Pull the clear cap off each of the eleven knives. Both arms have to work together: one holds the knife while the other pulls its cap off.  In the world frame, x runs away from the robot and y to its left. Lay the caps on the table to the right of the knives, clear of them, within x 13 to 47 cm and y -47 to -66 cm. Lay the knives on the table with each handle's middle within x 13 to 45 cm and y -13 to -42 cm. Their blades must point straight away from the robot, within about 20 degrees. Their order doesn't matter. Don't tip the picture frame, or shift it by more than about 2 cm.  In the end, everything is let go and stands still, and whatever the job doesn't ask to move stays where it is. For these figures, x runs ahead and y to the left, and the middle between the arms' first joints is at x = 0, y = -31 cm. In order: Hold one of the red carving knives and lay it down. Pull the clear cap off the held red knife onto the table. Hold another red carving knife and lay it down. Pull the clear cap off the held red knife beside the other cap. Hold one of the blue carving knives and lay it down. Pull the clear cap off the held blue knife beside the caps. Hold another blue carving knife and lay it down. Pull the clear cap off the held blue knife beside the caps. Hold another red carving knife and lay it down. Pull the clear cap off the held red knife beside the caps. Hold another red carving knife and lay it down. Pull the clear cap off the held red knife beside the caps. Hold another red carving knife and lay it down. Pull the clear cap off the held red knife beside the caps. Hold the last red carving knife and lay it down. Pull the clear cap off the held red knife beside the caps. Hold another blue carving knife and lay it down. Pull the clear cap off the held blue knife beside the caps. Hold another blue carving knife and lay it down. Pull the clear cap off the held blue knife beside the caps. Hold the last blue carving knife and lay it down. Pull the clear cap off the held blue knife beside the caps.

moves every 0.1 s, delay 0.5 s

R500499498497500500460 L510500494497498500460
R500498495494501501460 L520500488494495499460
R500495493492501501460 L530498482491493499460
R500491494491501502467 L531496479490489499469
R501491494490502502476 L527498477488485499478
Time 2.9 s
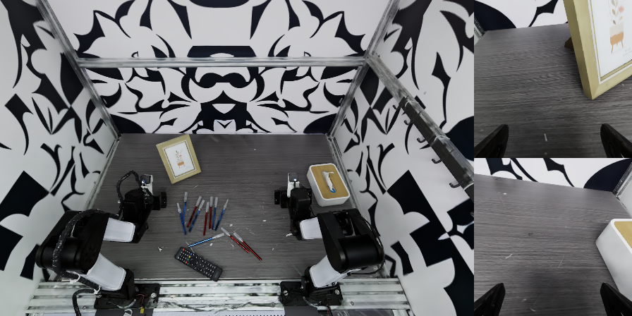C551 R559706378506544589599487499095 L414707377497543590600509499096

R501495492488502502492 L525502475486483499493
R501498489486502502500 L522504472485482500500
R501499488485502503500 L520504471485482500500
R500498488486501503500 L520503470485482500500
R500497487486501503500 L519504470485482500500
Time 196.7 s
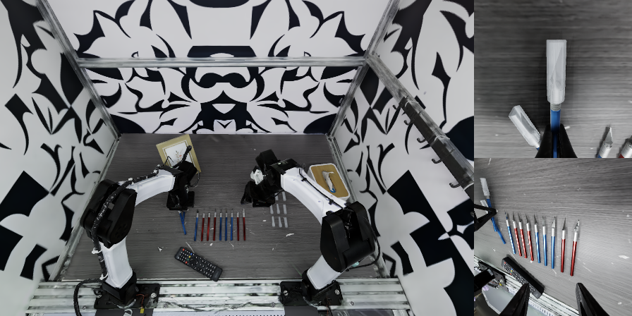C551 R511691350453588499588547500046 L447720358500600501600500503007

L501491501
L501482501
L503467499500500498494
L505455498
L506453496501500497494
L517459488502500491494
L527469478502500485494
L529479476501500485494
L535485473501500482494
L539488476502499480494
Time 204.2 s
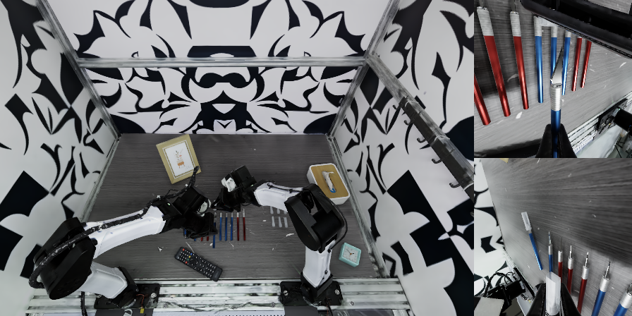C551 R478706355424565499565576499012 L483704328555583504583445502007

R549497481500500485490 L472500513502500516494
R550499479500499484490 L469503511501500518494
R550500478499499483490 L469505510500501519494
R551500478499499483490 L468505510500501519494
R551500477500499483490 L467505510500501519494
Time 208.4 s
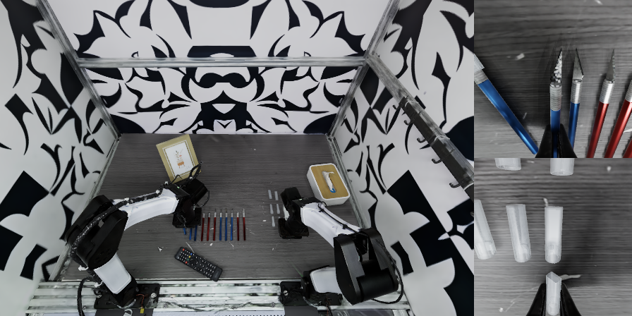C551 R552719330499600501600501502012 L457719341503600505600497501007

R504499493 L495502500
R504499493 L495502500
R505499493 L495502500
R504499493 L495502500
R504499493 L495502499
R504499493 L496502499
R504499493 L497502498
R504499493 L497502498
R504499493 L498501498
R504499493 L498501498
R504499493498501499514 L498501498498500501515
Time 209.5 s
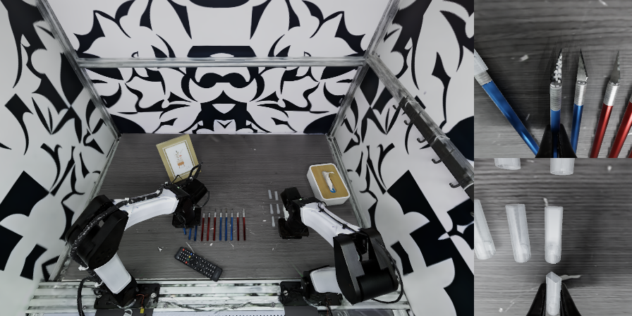C551 R552719330499600501600501502012 L456719341501600506600499501007

R504499493498501499512 L498501498498500501515
R504499493498501499510 L498501498499500501512
R504499493 L499500498
R504499493 L499500499
R503499493
R502487495 L499488499498500500500
R501475497 L499476498497500500500
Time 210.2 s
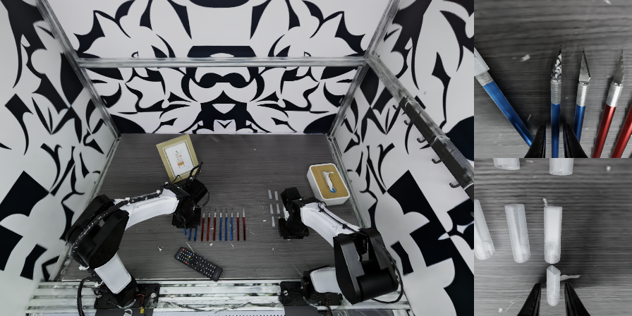C551 R552719330499600501600501502023 L456720341501600505600499501020

R488459506500500503500 L495461499496495500500
R475448516501500507500 L492450501496489499500
R464456520500501509500 L488459499497485498500
R458470515497501511500 L486473495497482498500
R457483511494501511500 L485487492497481499500
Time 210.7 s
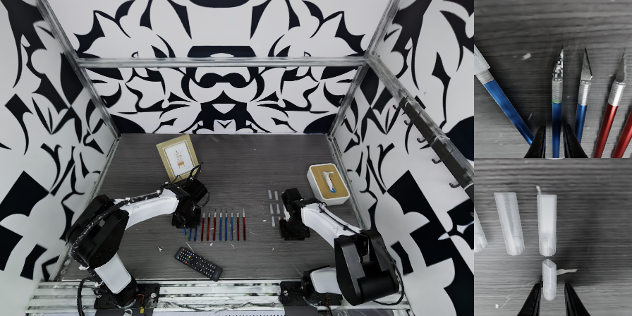C551 R553718328500600499600500501023 L455719340500600504600500501020

R468490507495502509500 L490492493497486499500
R466487511498502510500 L492499494498487498500
R463484515499502511500 L492505495499487498500
R456482520499501512500 L492510496499485497500
R464486516499501510500 L496505499501488497500
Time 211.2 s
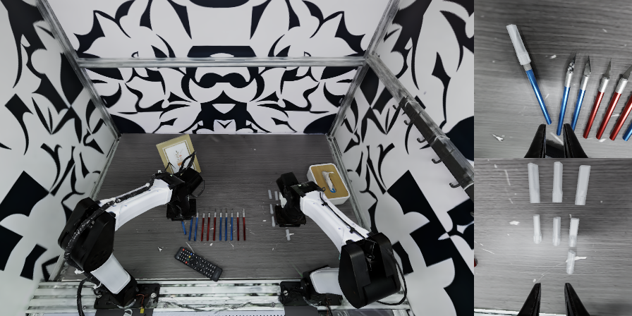C551 R544703336493600502600507502023 L452708343499600502599501513020

R464486515499501511500 L501505502502492496500
R464486515499501511500 L504505502502495496500
R461485518499501511500 L504506501502496496500
R464486516499500510500 L504506501501497497500
R472490511499500508500 L504504501501497497500
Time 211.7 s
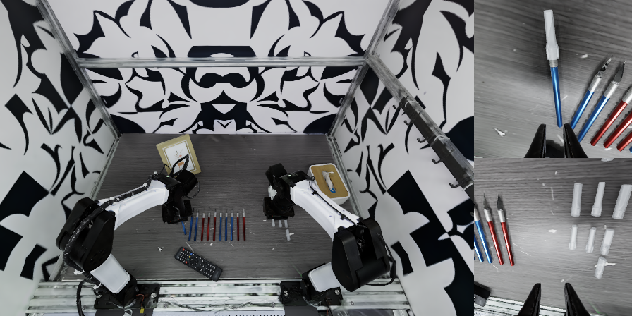C551 R532699341484599500599516502023 L447711341496600498596504528020

R476491509499500507500 L504502500500498497500
R478491508499500507500 L503501499500498497500
R478491508500500507500 L502501498499498498500
R479492507500500506500 L502500498499498498500
R480493507500500506500 L502500498499498498500
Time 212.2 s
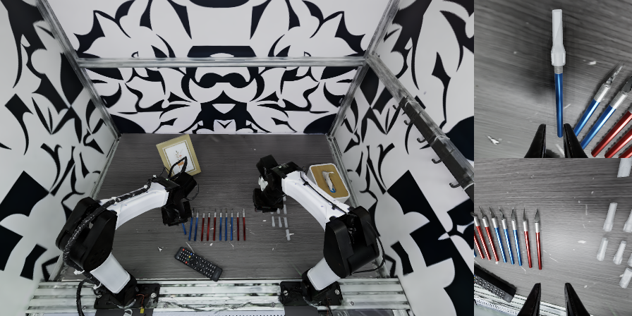C551 R522695346475597500597525501023 L447714341498600500595502532020

R481493508500500506500 L502500498499498498500
R481493508500500506500 L502500498499498498500
R481493508500500505500 L502500498499498498500
R483494506500499505500 L502500498499498498500
R486495505500499504500 L502500498
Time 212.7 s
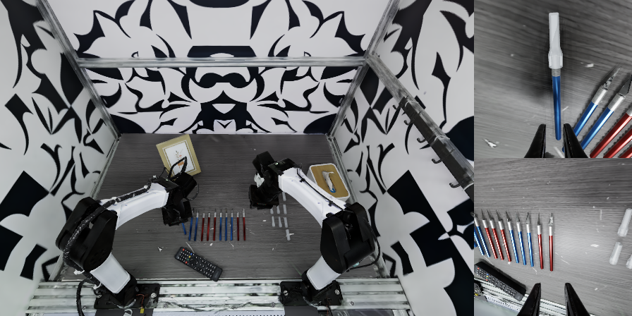C551 R517693348471596499596529500023 L447714342498600501595501532020

R489496503500499504500
R489496504500499503500
R489496504500499503500
R489496504500500503500
R490496503500500503500
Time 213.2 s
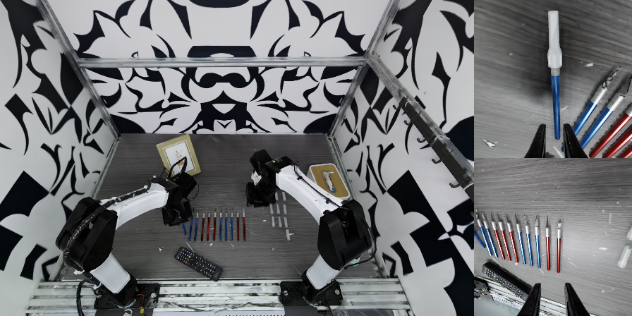C551 R515692350468595499595532500023 L447714342499600501595501533020

R490496503500499504500
R490496503500499503500
R490497503500499503500
R490497504501499503500
R490497504501499503500
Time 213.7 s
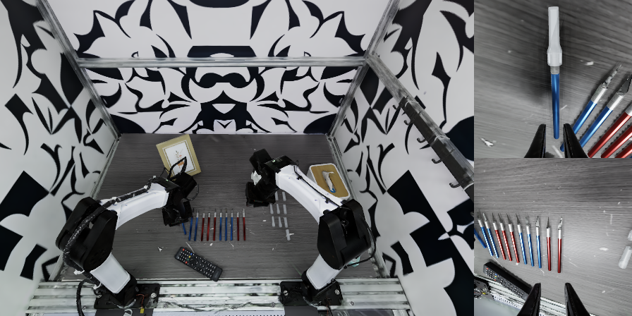C551 R514692350468595499595532500023 L448714341500600500594500533020

R490496504501499503500
R490497503500499503500
R490497503500499503500
R490497503500499503500
R490497503500499503500
R490497503500499503500
R491497502
R494497502
R497498501
R498499502
R499499501
hold
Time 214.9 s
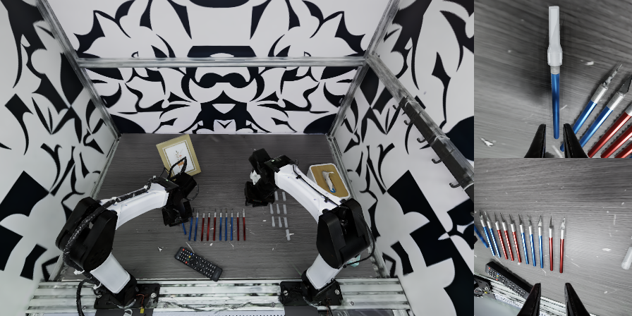C551 R513692350467594498594533500023 L448714341500600500594500534020

R499499501
R499499502 L499502500500499500506
R499499502 L499505499500499500506
L499506499
L500508501
L501508502
L501508502
L501510502
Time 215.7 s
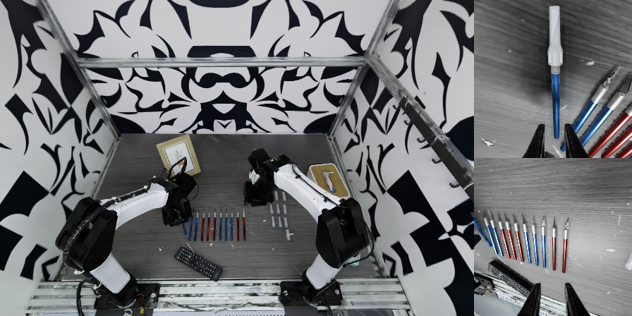C551 R512691350466594498594534500023 L447715341500600500594500534024

L501511502
L501511501
L500513501
L500515500
L500515500
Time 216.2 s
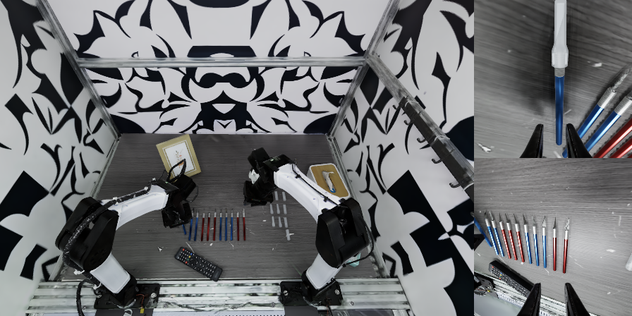C551 R512691350466594498594534500023 L447717341500600501594500534025

L500516500
L501516500
L501515500
L500500500500500500500
hold
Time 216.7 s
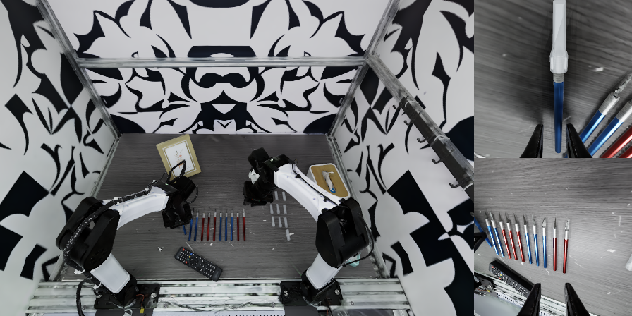C551 R512691350466594498594534500023 L447719341501600502594499534025

L500500500
hold
R500500500500501500523 L501500501500500500475
R500500500500501500523 L501500501500500500475
R500500500500500500513 L500500501500500500489
L500500501500500500494
L500500501500500500494
L501500501500500500494
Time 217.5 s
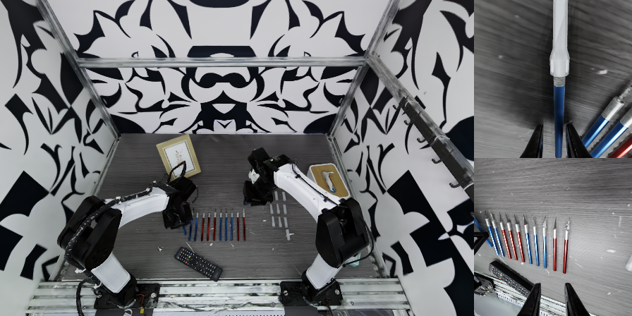C551 R512691350465594498594535500028 L447720341501600502594499534018

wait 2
L501490500
L501480500
L504466500500501499494
L509455500500502497494
L510455497499503497494
L521469489500506492494
L531483482501510487494
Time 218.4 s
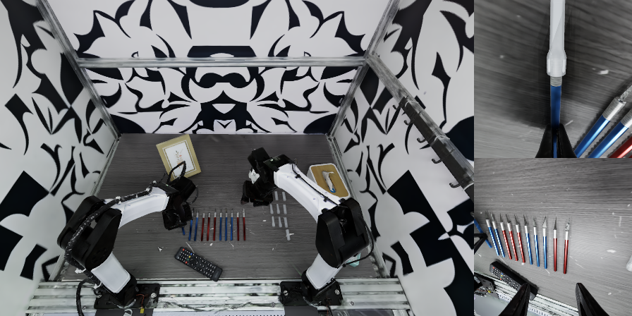C551 R512691351465594499594535500045 L447719341500600501594499535007

L528494483500509489494
R494502499500500504500 L533497484501510485494
R488503498500500508500 L539498487503511482494
R488504498500500508500 L533498491503509485494
R481507496499501513500 L540495491504511482494
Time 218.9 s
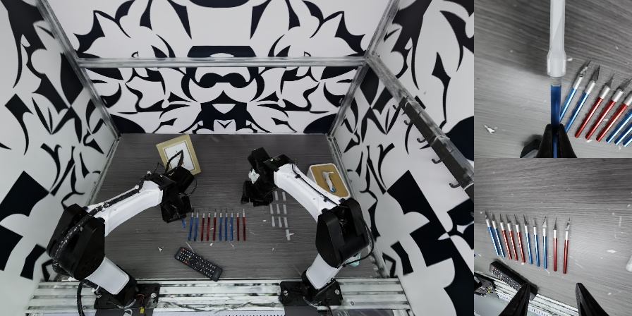C551 R512691351465594499594535500045 L451705342506600505594492533007

R473507495499501518500 L545494493505512479494
R477505495500501516500 L536496493504510483494
R471502496501501520500 L541494491504511481494
R465499498502501524500 L546492492504512478494
R471497498502501520500 L539493493504511482494
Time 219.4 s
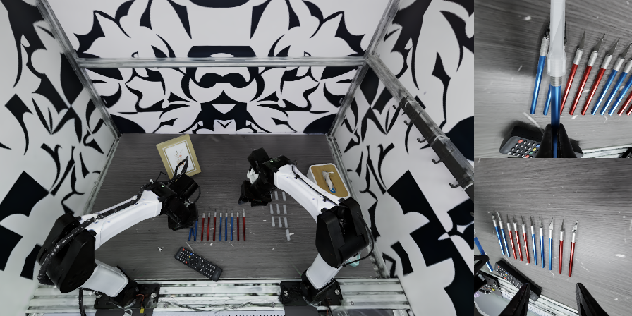C551 R509692351460592499592540501045 L461705335523597504595477522007

R465496498503501522500 L537492494503510482494
R460496500504501524500 L535491496504509483494
R466498498503501520500 L529493496503508486494
R469500500503501515500 L522494497503506490494
R472501504503501511500 L515494500502504493494
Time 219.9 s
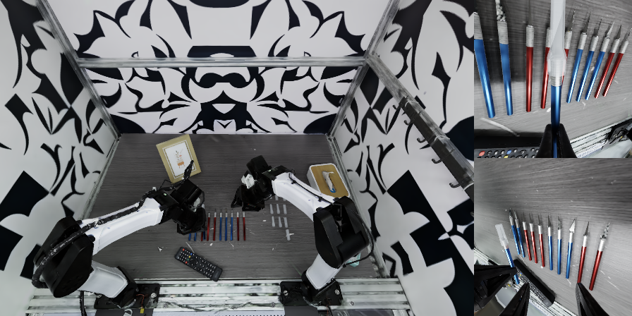C551 R501697349443582496582557498045 L473705331541591503590459512007

R474508502501501508500 L511496500502503495494
R479513500500501505500 L509497500501502496494
R484512499499501504500 L508497500501502496494
R489507499500501503500 L508498499501502497494
R491506499 L508498499501502497494
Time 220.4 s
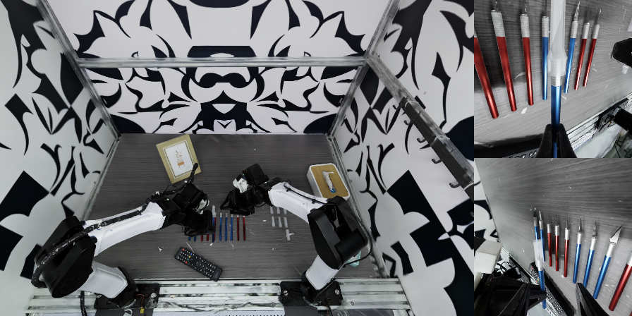C551 R490698348428569498569572499045 L481704329553585501585447505007

R492507498 L508498499501502497494
R492509497 L508498499501502497494
R492511497 L508498499501502497494
R493511498 L508498499501502497494
R495509499 L506498500501502497494
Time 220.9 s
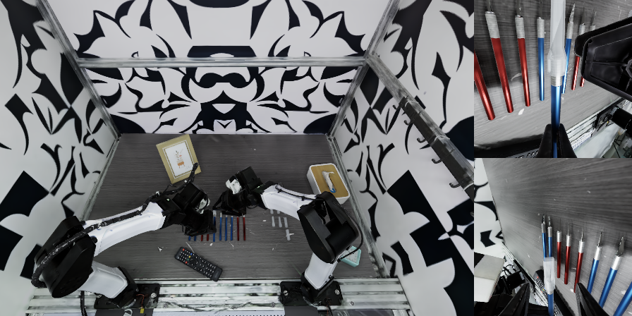C551 R483701349425566499566575500045 L481703329554584501584446504007

R497507499 L504499500
R499505499 L502500500
R500505499
R500505499
R500505499
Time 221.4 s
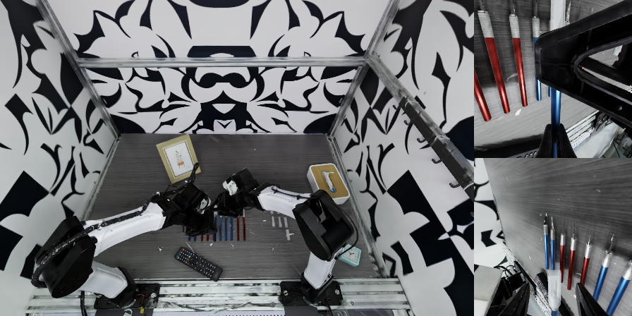C551 R480703349424565498565576500045 L483703329555583501583445503007

R500506498
R500505498
R500506498
R501506498
R501506498
R501506498
R501506498
R501506498
R501505499
R500502500
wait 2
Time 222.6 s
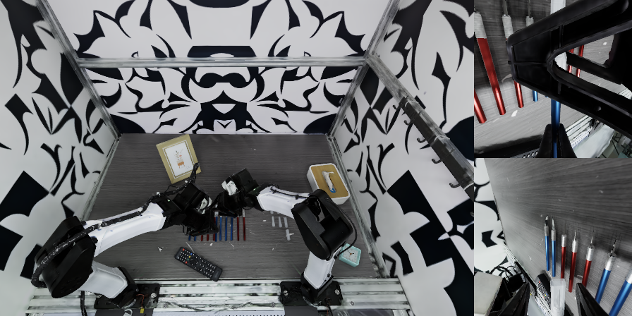C551 R479703349424565498565576500045 L483703329557582501582443503007

R500500500500500500460
R500500500500500500460
R500500500500500500475
R500500500500500500490
R500500500500500500490
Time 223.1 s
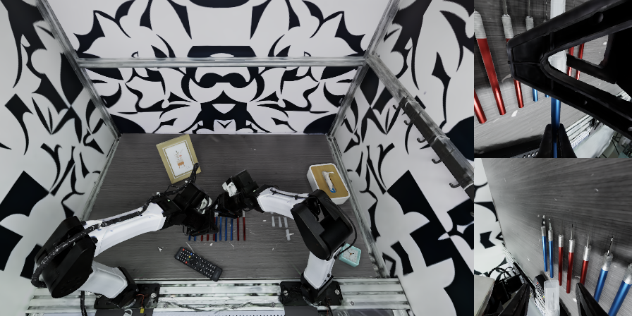C551 R480705349424565499565576499045 L483703329557582501582443502007

R500500500500501500490
R500500503 L500500498
R500500507 L500500495
R500500513 L500500490
R500499520 L500499486
R499496526 L500497482
R500492533 L501494478
R514491519502501497490 L492493491501501503494
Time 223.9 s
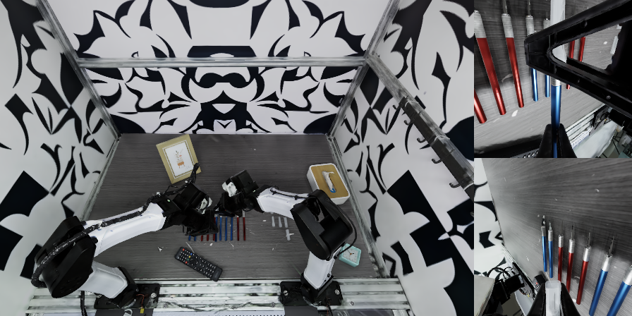C551 R480705348424565499565576500011 L483703329557582501582443502007

R526493500501499492490 L482495506502498508494
R528497491500498490490 L480496511501497509494
R535495487501498488490 L474495517502498512494
R541495484502499486490 L469496519502499514494
R548497481501499484490 L463499520502499518494
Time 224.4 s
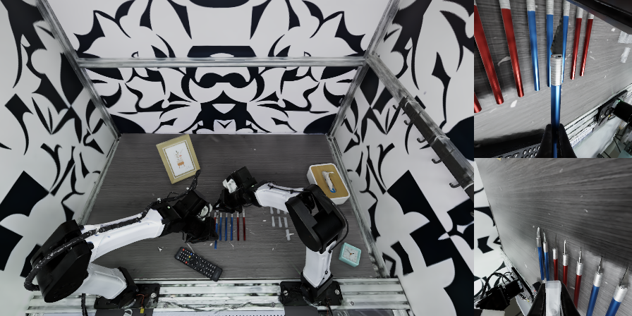C551 R480707355425566499566575498011 L484704323556583499583444501007

R551499479501499482490 L459502519501499520494
R552500479501499481490 L457503517501500521494
R553502477500498481490 L455503517500500522494
R553502476500498480490 L454502516500500522494
R554502476500499480490 L454501516500500522494
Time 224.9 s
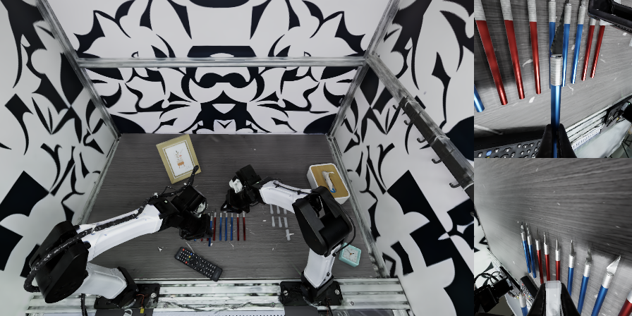C551 R489707352434575498575566498011 L477703326547588499588453502007

R553501476500499480490 L454501516500500522494
R554501476499499480490 L456505516500500522494
R554501476499499480490 L459510517500501521494
R554502475499498480490 L461513516500501520494
R554502474499498480490 L472519515500500515494
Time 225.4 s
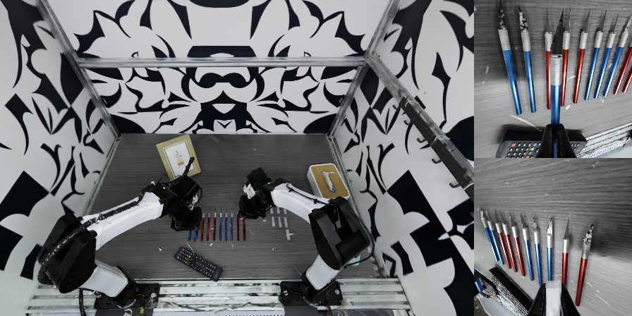C551 R506708345451587499587549499011 L464705333528596500596472502007

R555501474499498480490 L483522513501500511494
R554501475498499480490 L492525512502500507494
R540499480498499485490 L494518509502499505494
R534504483498499487490 L494514506501499504494
R530508484498498489490 L494508505502499504494
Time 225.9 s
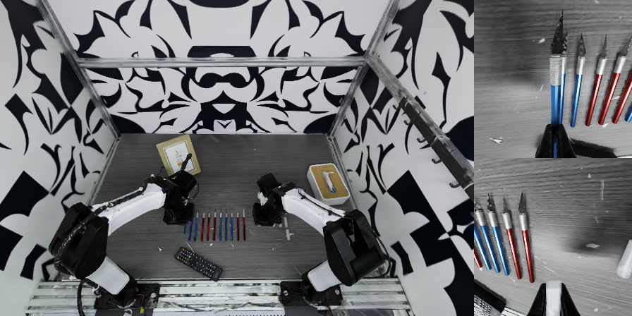C551 R523710339472596501596528500011 L452710339508600499600492501007

R530510484498499489490 L493508503501499504494
R527507487499499490490 L492508501500499504494
R522504491500499492490 L492507501500498504494
R516501494501499495490 L492505500500499504494
R512502496501499496490 L492503500499499504494
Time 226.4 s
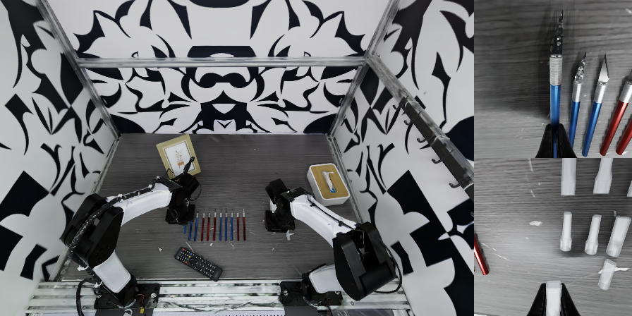C551 R537712333489599500599511500011 L451717342504600499600496500007

R508503497 L491502499499498505494
R507505498 L491502499499498505494
R506506497 L491501499499499504494
R506507497 L491500499499498504494
R506506497 L491500499499498504494
